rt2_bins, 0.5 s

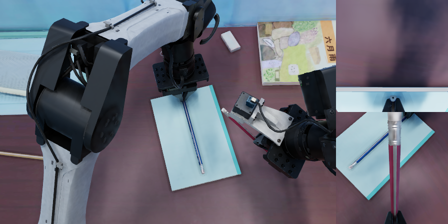R 215 -110 96, 30 43 -85, 87 -50 5, 6. L 347 34 19, -13 -2 -99, 25 -97 -2, 6. Camera -3 6 699, 42 8 -91, 3 -100 -7

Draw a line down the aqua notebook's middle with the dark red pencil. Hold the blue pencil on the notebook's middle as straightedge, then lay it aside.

0 123 149 134 139 87 185 255 128 127 128 128 129 128 255
